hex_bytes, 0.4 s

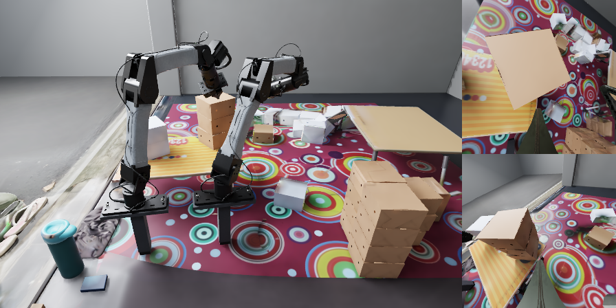R 112 383 1186, -69 44 58, 70 20 69, 0. L -56 370 1117, 16 79 59, 92 -34 20, 0. Camera 822, 0 50 87, 100 0 0

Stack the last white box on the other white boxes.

6668C167A6BB7E38BBFFF6AD92A8F97427CF945FFF
